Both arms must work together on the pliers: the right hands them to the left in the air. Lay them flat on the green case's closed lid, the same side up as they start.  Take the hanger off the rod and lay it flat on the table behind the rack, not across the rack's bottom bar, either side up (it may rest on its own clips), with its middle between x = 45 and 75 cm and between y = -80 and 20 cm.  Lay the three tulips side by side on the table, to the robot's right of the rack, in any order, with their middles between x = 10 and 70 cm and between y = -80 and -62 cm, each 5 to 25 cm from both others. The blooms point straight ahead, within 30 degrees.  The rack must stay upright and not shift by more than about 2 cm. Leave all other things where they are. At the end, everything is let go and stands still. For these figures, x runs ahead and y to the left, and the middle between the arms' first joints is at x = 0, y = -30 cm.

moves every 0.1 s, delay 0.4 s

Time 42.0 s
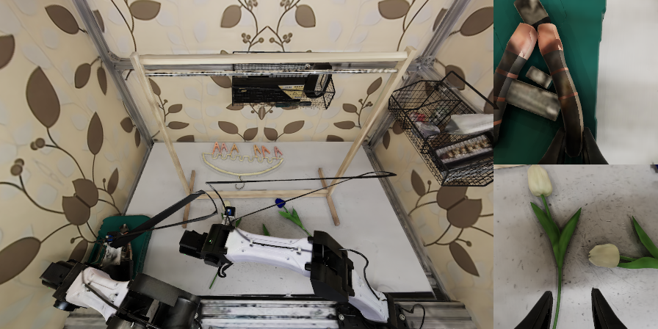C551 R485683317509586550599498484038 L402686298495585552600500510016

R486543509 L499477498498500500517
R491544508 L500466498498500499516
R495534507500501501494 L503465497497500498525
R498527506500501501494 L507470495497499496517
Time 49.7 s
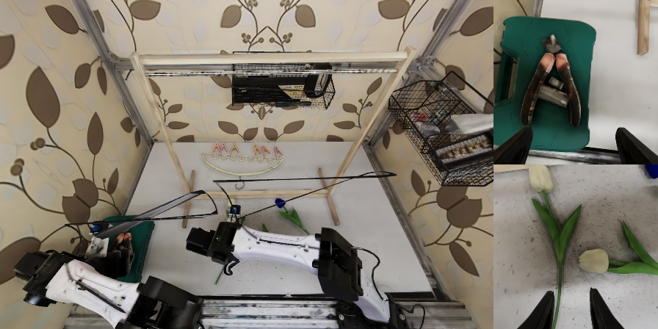C551 R489683318509586550599498484035 L402668298495586551599500510084

hold
hold
hold
hold
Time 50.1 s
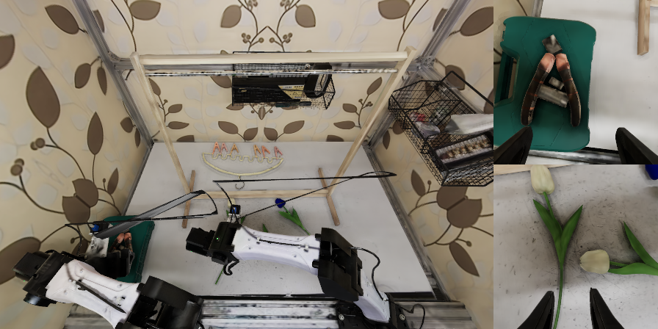C551 R489683318509586551599499484035 L402668298495586551599500510084

R498503503
R496508505
R491520512
R486531517
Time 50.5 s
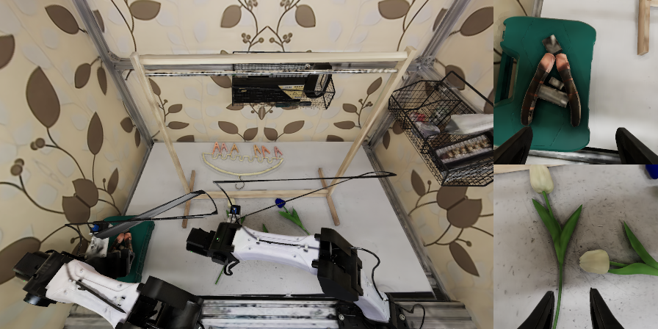C551 R489683318509586551599499484035 L402668298495586551599500510084

R487538517499500499494
R489535516500500500494
R492524511500499502493
R493517507
R496513505
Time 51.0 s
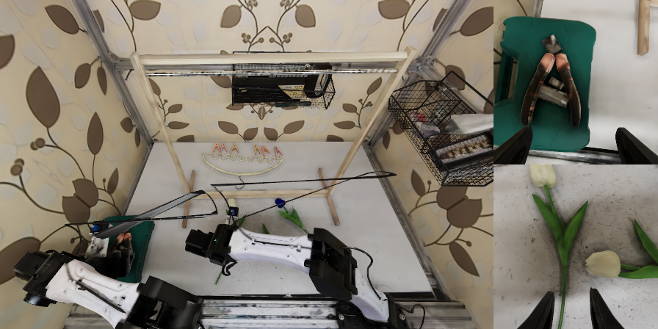C551 R487689320510586551599498484034 L402668298495586551599500510084

R498511504
R499509504
R501509503
R502508503
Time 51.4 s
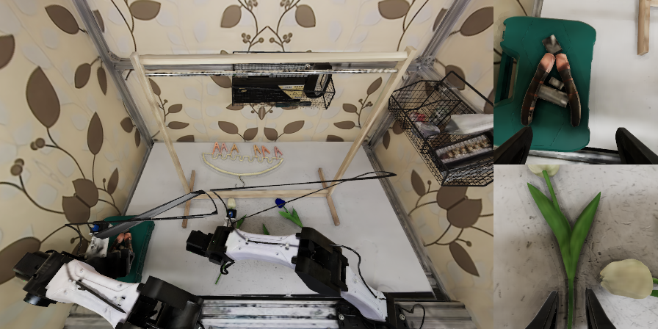C551 R485697322509586551599499484026 L402668298495586551599500510084

R502508503
R503508503499499497500
R503507503
R502504502
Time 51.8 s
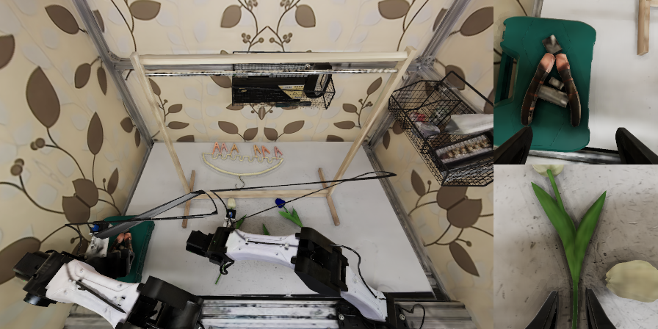C551 R484697322507585551599501484026 L402668298495586551599500510084

hold
hold
hold
hold
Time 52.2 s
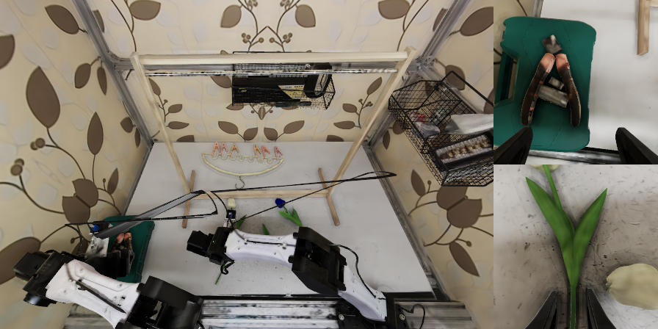C551 R485699323509586551599499485026 L402668298495586551599500510084

R499500500499501501492
R499501500499500501492
R499501500499500501478
R499501499499500501482
R499501498499500501495
R499501498
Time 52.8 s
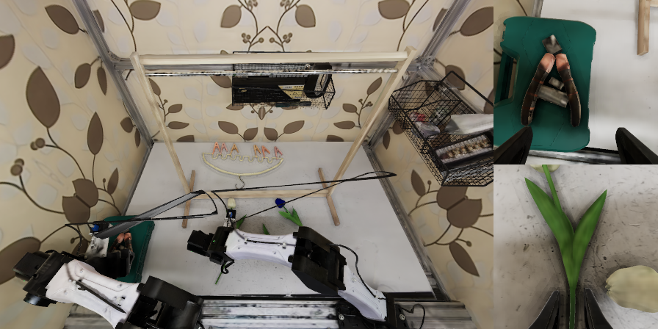C551 R485700323509586551599498485022 L402668298495586551599500510084

R499501498
R499501498
R499501498
R499500498
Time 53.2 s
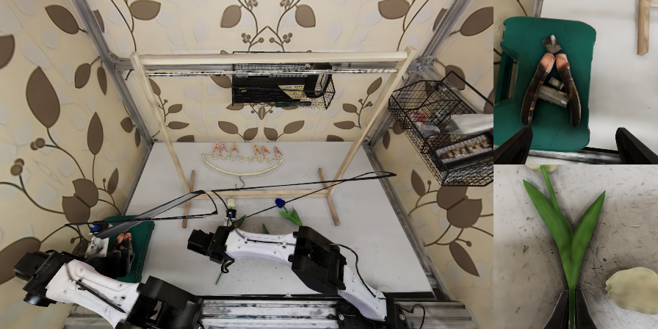C551 R485700324509586551599498485005 L402668298495586551599500510084

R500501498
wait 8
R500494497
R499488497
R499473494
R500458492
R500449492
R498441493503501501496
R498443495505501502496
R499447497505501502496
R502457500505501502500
